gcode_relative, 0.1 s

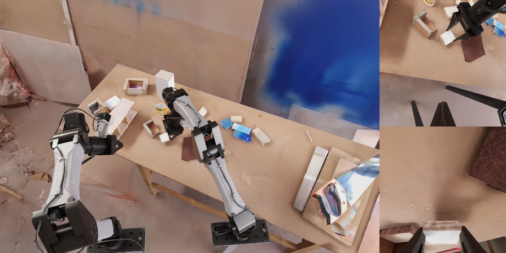R 442 25 34, -11 27 -96, -95 -31 2, 42. L 296 201 206, 40 -49 -77, -26 -87 42, 0. Camera -151 -45 959, 56 -2 -83, -6 -100 -1

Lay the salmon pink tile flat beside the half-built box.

T1 G91 G1 X-0.5 Y0.0 Z-3.4 A0.0 B0.0 C0.0 S0.0
